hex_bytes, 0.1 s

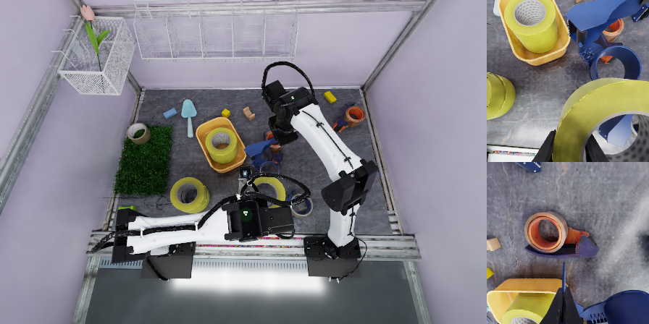R 114 673 368, 2 99 15, 36 13 -92, 3. L -2 641 148, 0 80 59, 100 -4 6, 28. Camera 851, -3 93 38, 100 3 0

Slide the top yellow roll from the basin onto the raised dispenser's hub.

800800800800800800FFF84D84086180B859805FFF
